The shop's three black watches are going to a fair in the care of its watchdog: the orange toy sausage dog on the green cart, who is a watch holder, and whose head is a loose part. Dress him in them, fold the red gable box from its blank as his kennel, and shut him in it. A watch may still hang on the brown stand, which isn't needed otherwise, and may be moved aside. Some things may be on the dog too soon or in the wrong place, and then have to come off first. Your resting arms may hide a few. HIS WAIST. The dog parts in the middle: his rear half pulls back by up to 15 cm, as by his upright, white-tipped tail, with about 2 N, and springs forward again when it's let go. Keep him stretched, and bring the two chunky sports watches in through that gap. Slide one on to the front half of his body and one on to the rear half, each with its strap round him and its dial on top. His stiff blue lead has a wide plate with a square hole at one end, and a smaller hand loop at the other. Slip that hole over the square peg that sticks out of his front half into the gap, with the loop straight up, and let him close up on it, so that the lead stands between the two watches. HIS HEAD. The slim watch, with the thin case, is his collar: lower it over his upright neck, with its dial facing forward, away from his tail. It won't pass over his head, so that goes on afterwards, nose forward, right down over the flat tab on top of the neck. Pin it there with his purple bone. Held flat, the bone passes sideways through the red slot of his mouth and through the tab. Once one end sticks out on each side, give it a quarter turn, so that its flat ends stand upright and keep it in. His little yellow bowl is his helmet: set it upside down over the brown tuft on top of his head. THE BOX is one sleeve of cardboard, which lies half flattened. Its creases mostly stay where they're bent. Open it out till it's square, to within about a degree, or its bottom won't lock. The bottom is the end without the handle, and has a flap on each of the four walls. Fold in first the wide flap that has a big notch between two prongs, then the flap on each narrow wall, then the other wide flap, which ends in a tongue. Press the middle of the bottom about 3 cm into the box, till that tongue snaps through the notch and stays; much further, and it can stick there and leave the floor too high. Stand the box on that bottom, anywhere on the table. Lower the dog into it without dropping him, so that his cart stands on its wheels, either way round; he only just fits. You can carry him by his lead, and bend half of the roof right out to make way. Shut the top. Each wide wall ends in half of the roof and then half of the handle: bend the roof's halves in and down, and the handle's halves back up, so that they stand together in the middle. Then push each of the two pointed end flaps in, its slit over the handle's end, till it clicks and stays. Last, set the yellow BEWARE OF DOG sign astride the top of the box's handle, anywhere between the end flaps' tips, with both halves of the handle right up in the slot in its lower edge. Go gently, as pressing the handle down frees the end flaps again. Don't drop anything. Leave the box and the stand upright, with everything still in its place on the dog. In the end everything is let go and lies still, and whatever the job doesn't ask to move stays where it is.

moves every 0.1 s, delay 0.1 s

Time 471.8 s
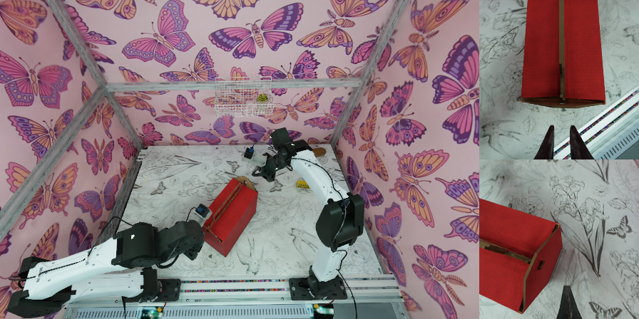C551 R510675369438577514523501597000 L466674308533581549582501442017

L505499505504497495500
L505499505504497496500
L505500504504498496500
L505497505504498496500
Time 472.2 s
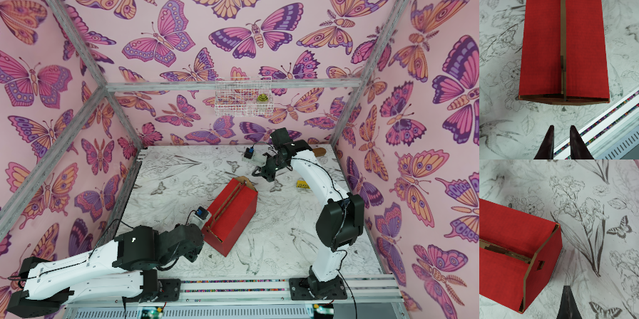C551 R510675369438577514523501597000 L465676308533581549582501443017

L505495505504498496500
L506492506504498495500
L506492506504498496500
L506492506503498496500
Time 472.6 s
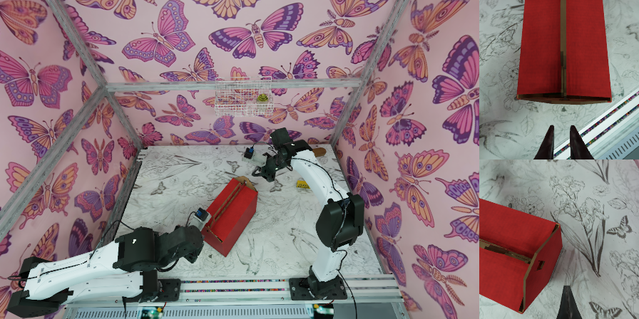C551 R510675369438577514523501597000 L465677308534580549582501443017

L506492506503498496500
L506492506503498496500
L506492505503498496500
L506492505503498497500
L505492505503498497500
L505492506503498497500
L505492506503498497500
L505492506503498497500
L505492505503498497500
L505492505503498497500
L505493505503498497500
L505493505503499497500
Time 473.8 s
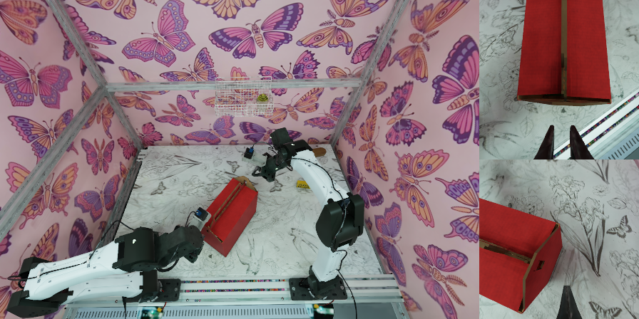C551 R511675369438577515523500597000 L466677308534580550582500443017

L505493505503499497500
L505493504503499497500
L504494504503499498500
L504494504502499498500
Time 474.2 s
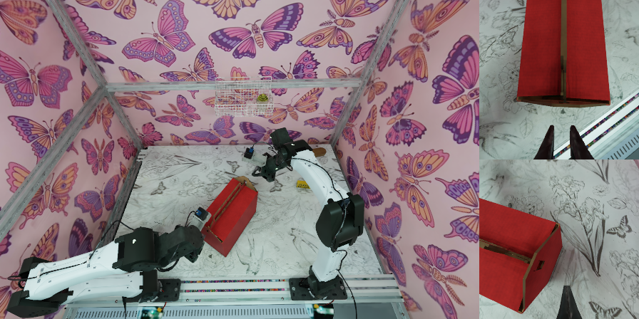C551 R511675369438577515523500597000 L466677308534579551583500444017

L504494504502499498500
L504494504502499498500
L504494503502499498500
L504494503502499498500
L504494503502499498500
R498501497 L502494503502499496500
R496501493502500499500 L501494503501500494500
R495501491 L500495503500500493500
R495496491505500500500 L500497501500501493500
R497488496506501501500 L502499500499501496500
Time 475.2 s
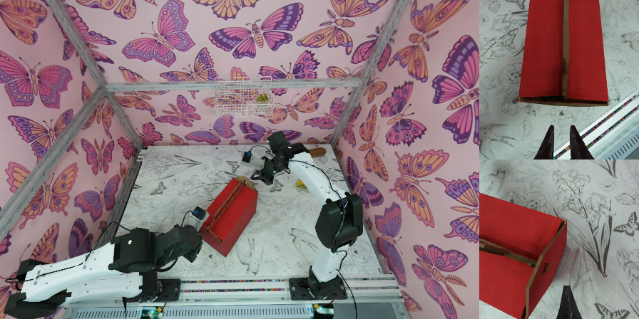C551 R509680366440579512522502597000 L465675309538577551583496444017

R499486499506501501500 L504499500499502497500
R497486498505501502500 L507499504
R496489494504501501500 L510498509
R493489489503501501500 L512497512
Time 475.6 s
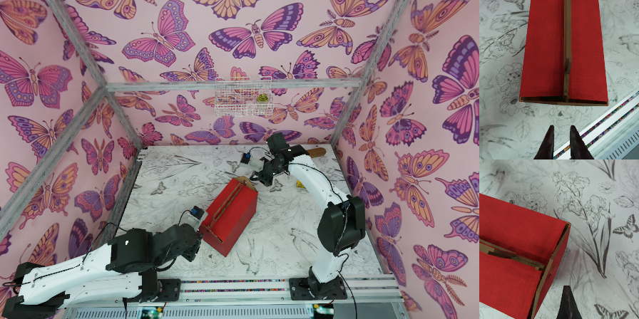C551 R508679365439578514523500597000 L465675309539577551583494445017

R492488488503501501500 L515496514
R492488488503501501500 L517495514501503498500
R494490489503501501500 L517492514501503497500
R494491489502501502500 L517491513501503496500
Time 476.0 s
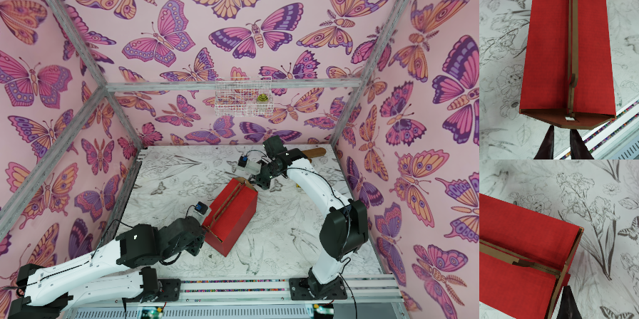C551 R506678362440579516523498597000 L467678313536579550583497445017

R492492487 L517489513502502495500
R492493487 L519490516503501495500
R492493487 L520489518504501494500
R494493489 L519489517504500493500
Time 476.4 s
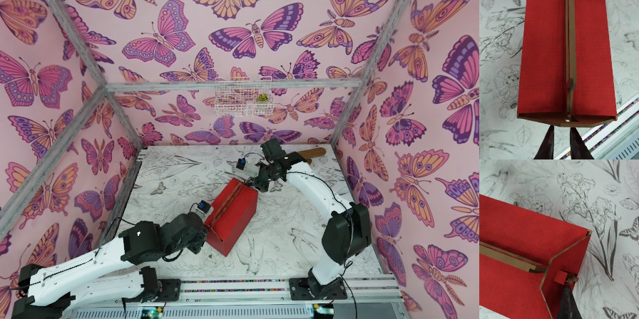C551 R504678360441578518525496597000 L468678314537580547582496443017

R494494489 L518489516505500493500
R494495488498498502500 L517487516506499493500
R494496488498497502500 L516485515506499492500
R498494492498497502500 L512483510506499491500
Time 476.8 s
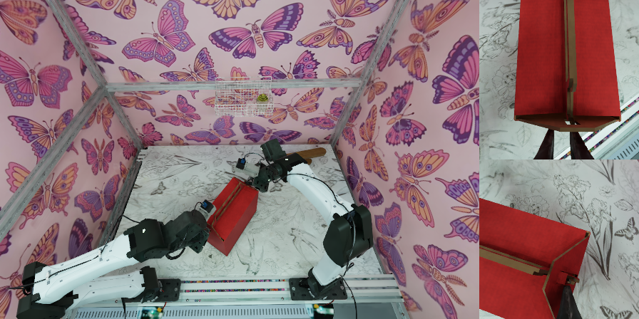C551 R504678360441578520526495596000 L469680314535582545581497442017

R501492498498497502500 L508481504506499491500
R506489505498497502500 L502479496506499491500
R511487512498497502500 L496477489506499492500
R514483515498497502500 L491476485505498494500
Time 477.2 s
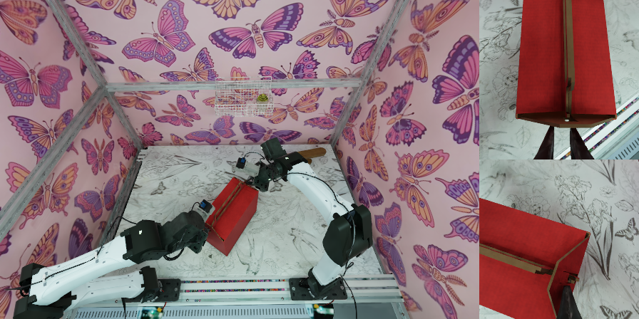C551 R505676362440578519525496597000 L469676312540578548581495441017

R516480513498497502500 L485479483502497498500
R514473504499497502500 L485474487501496499500
R512469496499497502500 L485467491501496499500
R509473492498497502500 L487470495501496500500
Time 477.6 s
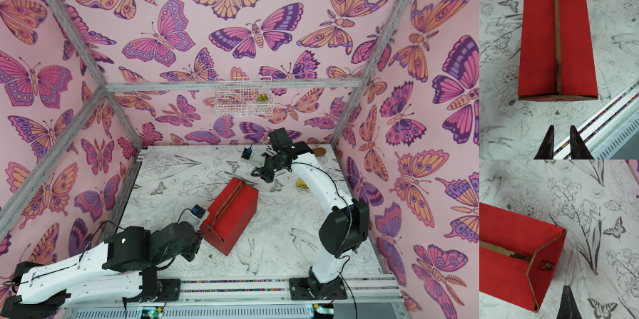C551 R510669366440578520526495597000 L466669307542577549580493441017

R507478492498497501500 L488476496501497501500
R505487493498497501500 L491488498501497502500
R503494495498497501500 L493494500
R502498497498498501500 L496497501
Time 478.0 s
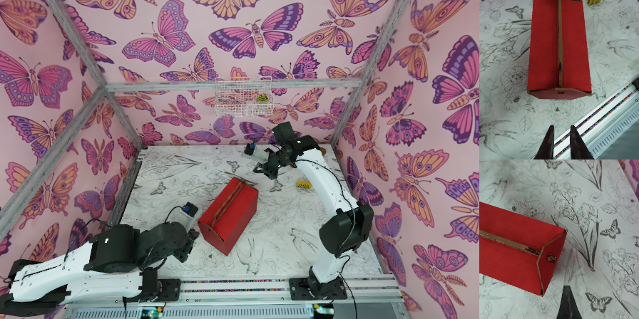C551 R512664364440578518524496597000 L463664305542576550581493442017

R501497499 L498496502
R501496500 L499495502
R500496500 L500495502
R500496500 L500495502
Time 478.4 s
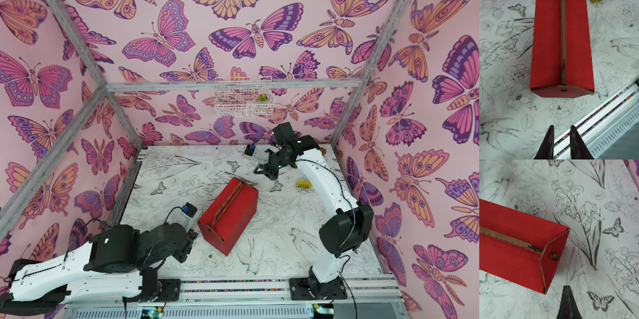C551 R512665364440578518524497597000 L462664305540577550582494443017

R500496501 L500494502
R500496501 L500494502
R500496501 L500494502
R500496501 L501494502
R500496501 L501494502
R500496501 L501495502
R500497500 L501496501
R500498499 L501496501
